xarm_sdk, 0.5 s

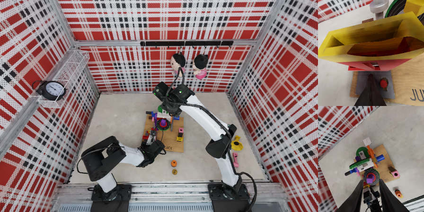R 355 -18 276, 50 -7 -86, -51 -83 -23, 36. L 279 117 36, 80 4 -60, -12 -97 -23, 0. Camera -126 56 880, 64 0 -77, -1 -100 0
right.set_servo_cartesian([355.4, -18.1, 275.7, -165.0, -26.8, -38.8])
right.set_gripper_position(329)
left.set_servo_cartesian([278.8, 116.6, 36.1, -159.0, -49.8, -23.6])
left.set_gripper_position(0)

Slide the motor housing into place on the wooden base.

right.set_servo_cartesian([355.4, -18.1, 275.9, -164.8, -26.8, -38.8])
right.set_gripper_position(333)
left.set_servo_cartesian([296.8, 111.8, 47.6, -160.6, -53.0, -21.3])
